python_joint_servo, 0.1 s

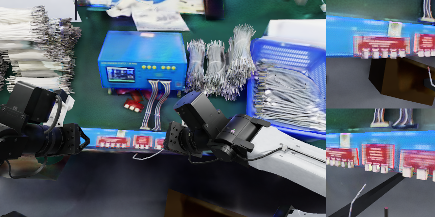R joints 47 81 54 -30 -9 58, 223 -32 123, 25 51 -83, -7 -84 -54, 2. L joints -23 61 52 -56 10 -27, 213 187 154, 30 -33 -89, -2 -94 33, 28. Camera 0 1 698, 50 -4 -87, -2 -100 3
right.servo_j([0.817, 1.414, 0.946, -0.527, -0.165, 1.005])
right.gripper.move(0.002)
left.servo_j([-0.400, 1.070, 0.908, -0.983, 0.182, -0.476])
left.gripper.move(0.028)

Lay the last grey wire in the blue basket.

right.servo_j([0.640, 1.314, 1.130, -0.903, -0.242, 0.837])
right.gripper.move(0.000)
left.servo_j([-0.340, 1.049, 1.035, -1.188, 0.065, -0.383])
left.gripper.move(0.029)
